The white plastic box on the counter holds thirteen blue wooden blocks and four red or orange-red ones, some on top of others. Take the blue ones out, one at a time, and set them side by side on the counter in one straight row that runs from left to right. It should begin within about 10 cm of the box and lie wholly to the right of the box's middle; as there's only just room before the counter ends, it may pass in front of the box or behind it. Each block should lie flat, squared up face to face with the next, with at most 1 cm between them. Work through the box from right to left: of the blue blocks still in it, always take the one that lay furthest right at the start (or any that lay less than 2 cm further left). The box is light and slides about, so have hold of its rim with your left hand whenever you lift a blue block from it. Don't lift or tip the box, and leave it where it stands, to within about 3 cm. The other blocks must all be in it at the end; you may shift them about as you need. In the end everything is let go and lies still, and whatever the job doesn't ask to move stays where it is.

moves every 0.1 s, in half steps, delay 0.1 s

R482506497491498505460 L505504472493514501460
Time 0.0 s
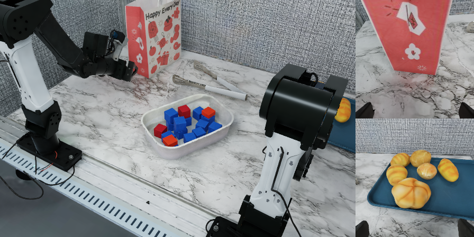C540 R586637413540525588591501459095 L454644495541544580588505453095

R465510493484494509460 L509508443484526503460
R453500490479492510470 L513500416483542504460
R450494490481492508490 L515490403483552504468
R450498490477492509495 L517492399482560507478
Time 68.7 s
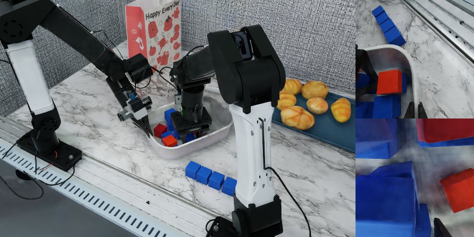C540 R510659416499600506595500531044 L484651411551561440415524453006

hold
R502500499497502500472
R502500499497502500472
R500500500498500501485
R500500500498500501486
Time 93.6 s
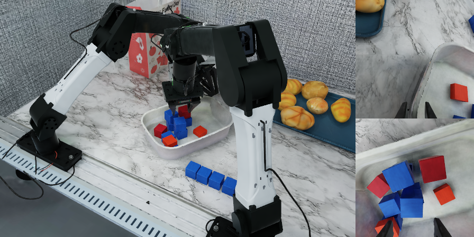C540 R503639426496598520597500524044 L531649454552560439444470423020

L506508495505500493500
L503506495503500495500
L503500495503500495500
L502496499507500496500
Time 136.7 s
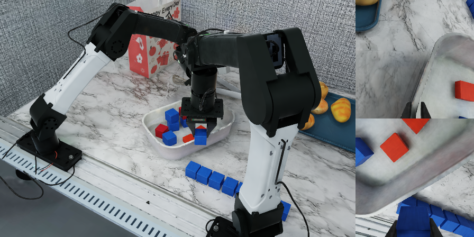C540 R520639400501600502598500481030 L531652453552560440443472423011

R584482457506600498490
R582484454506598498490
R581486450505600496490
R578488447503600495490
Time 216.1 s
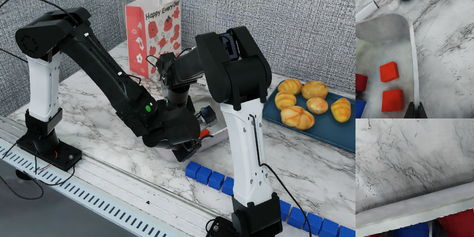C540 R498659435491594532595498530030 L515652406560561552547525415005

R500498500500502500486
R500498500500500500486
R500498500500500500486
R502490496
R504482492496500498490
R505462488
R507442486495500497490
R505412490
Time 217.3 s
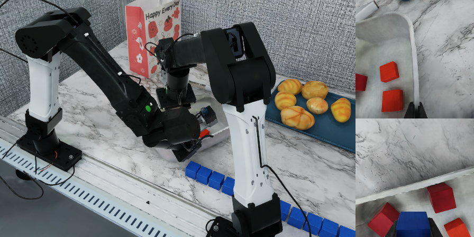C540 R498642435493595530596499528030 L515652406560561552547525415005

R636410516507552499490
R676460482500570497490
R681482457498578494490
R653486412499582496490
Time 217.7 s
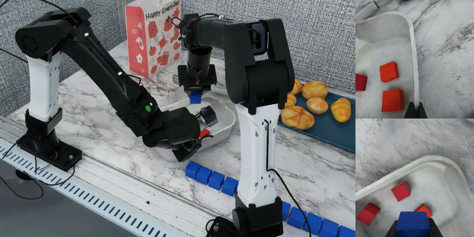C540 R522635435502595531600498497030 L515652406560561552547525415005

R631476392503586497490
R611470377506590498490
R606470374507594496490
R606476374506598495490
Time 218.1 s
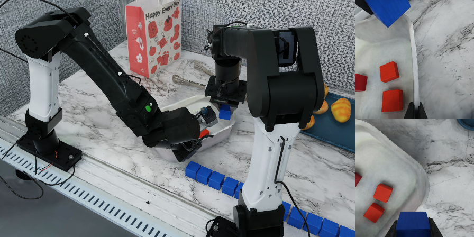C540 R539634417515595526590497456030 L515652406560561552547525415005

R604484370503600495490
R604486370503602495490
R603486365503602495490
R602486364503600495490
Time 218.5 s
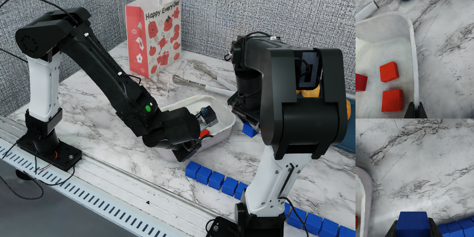C540 R555633398526595515557498418030 L515652406560561552547525415005

R601488362502598493490
R601488362500594494490
R598490362499588493490
R590490371499578493490
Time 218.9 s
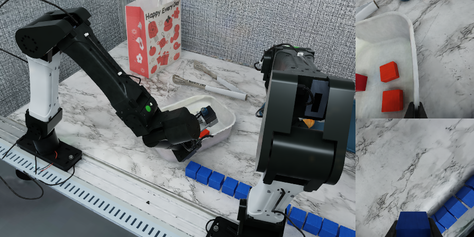C540 R572632379531595503509500400030 L515652406560561552547525415005

R582492378499568493490
R577498390499556493490
R575504397498550491490
R571518401496540493490
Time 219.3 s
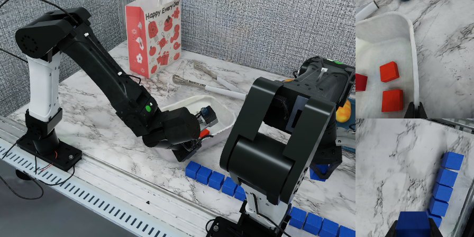C540 R586633360530595490468500405030 L515652406560561552547525415005

R570526406496534493490
R561530420496520495490
R554532436496508495490
R534534466
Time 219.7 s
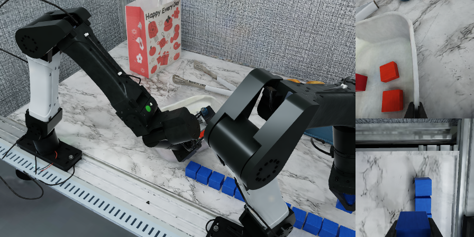C540 R595638345527595483449499414030 L515652406560561552547525415005

R520536486497492497490
R510530499497490497490
R507524502499492498490
R506512500499494496490
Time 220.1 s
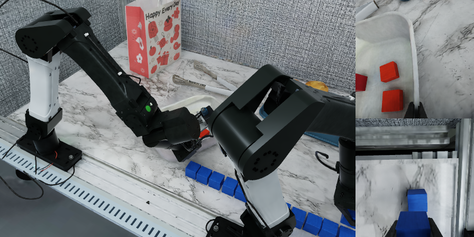C540 R596645343526595482450498414030 L515652406560561552547525415005

R506504500499494496490
R506498500499496496490
R504496499
R503496497
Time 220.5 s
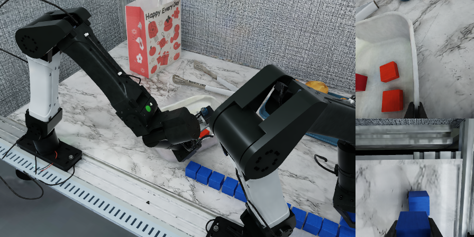C540 R596646343527595483450498413030 L515652406560561552547525415005

R502496499
R502496499
R500496497
R502496499
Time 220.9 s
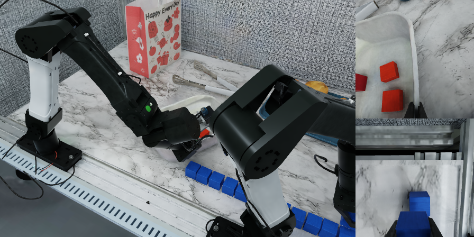C540 R597646343528595483451498413030 L515652406560561552547525415005

R502496499
R502496499
hold
hold
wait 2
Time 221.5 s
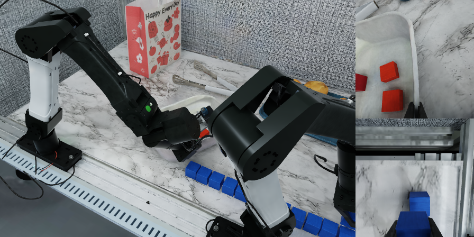C540 R597645343528594483452498413030 L515652406560561552547525415005

R527500488502500496490
R553500476502500493490
R567518462
R572538458502496499490
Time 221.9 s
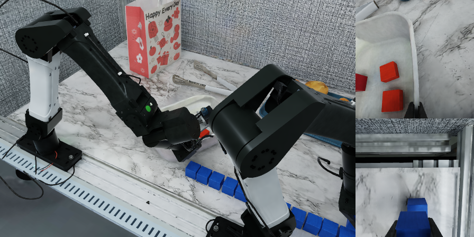C540 R601646338529594480449498414030 L515652406560561552547525415005

R548552480504492499490
R524564501504492499490
R504558515504492499490
R500548516506494500490
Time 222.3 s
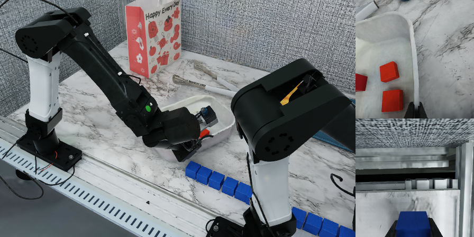C540 R604655334528594480450496413030 L515652406560561552547525415005

R506532513506496498490
R508526509507498499490
R505520509506498500490
R503514510
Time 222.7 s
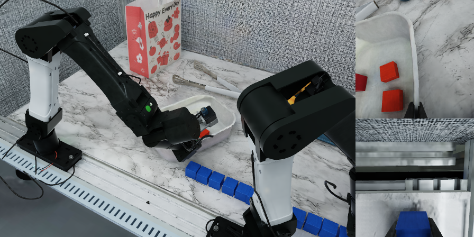C540 R605658335529594480451497413030 L515652406560561552547525415005

R502510509
R499510508
R498510507
R498512507
R498510507
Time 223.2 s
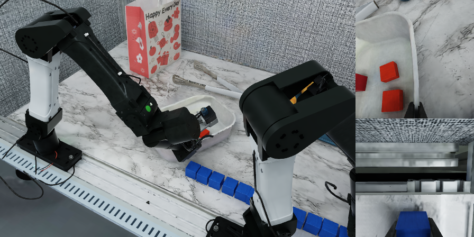C540 R605659335529594481452497413030 L515652406560561552547525415005

R498508504
hold
hold
hold
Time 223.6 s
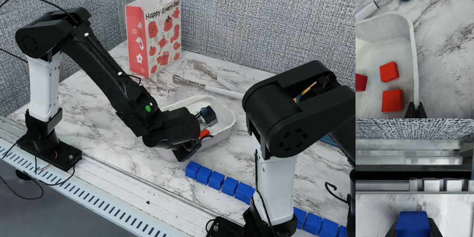C540 R605660336529594482452498412030 L515652406560561552547525415005

hold
hold
R497500500500500500519 L500500500500500500517
R497500500500500500519 L500500500500500500517
R497500500500500500515 L502498499500500497511
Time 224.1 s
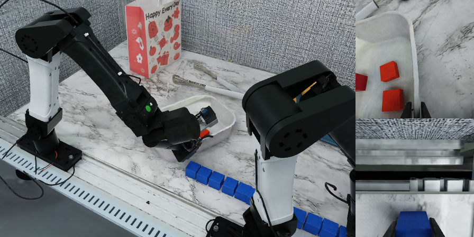C540 R605660336528594483452498412048 L515652406560561552546526415021

L503498500
L503498500
L503496500
R492480496498502504500 L502480496500498500500
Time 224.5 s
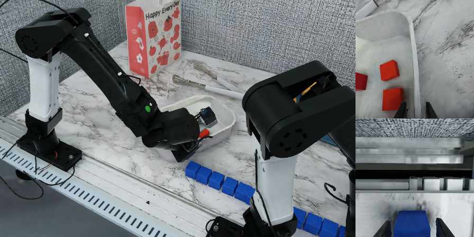C540 R604660336528594483452498412048 L515652406560561552546526415022

R482464494496502508500 L499464493503498503500
R486430499498502507500 L492430499501498502500
R495402504 L487396500499498496500
R497394537499502498500 L464386520498498491500
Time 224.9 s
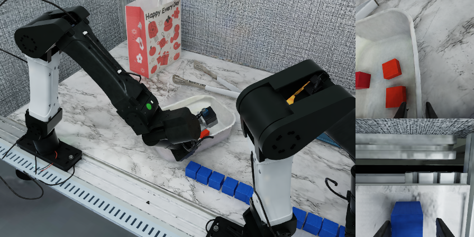C540 R604653336526595482452497412048 L513648406557563552545529416022

R490400566 L446392535498498491500
R480420585497504503500 L440422543499498496500
R479432581497510503500 L440452543501498502500
R481454561495516504500 L459480526
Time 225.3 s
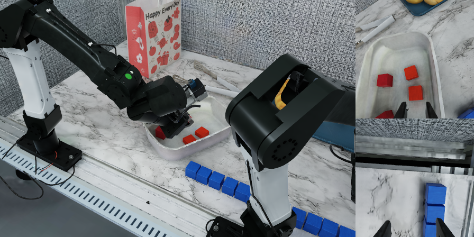C540 R604638351530594487459500409048 L506633411561560552548524416022

R486464546496518501500 L478492511
R491476518496518501500 L490496503
R496482501494514500500 L494496502
R499488490494512500500 L494494502
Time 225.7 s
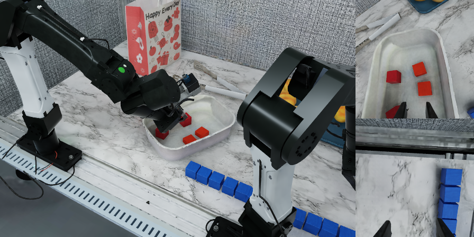C540 R603635359529595486456500410048 L504633412560560552547526416022

R502490490496508498500 L494494502
R504490492496508498500 L494494502
R505490493495506497500 L497492503
R503492495496506498500 L498494501
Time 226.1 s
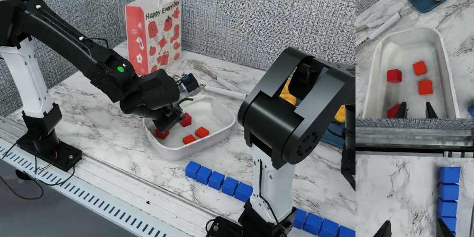C540 R602634358528595484453499412048 L503632412560561552547526416022

R503496495
R500498497
hold
hold
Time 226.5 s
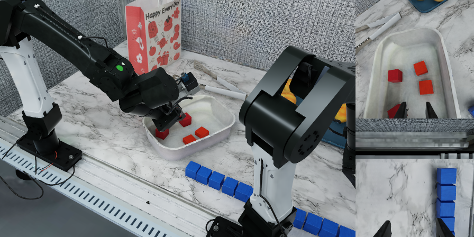C540 R603633357528594482451498413048 L503632412560561552547526416022

hold
hold
hold
hold
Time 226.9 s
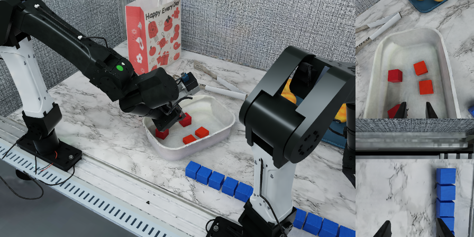C540 R603633357528594482451498413048 L503632412560561552547526416022

hold
hold
hold
hold
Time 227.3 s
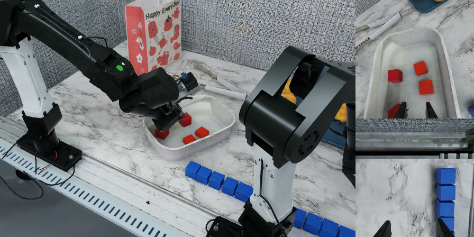C540 R603633357528594482451498413048 L503632412560561552547526416022

hold
hold
hold
hold
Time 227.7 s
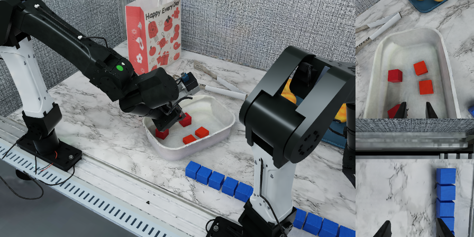C540 R603633357528594482451498413048 L503632412560561552547526416022

done
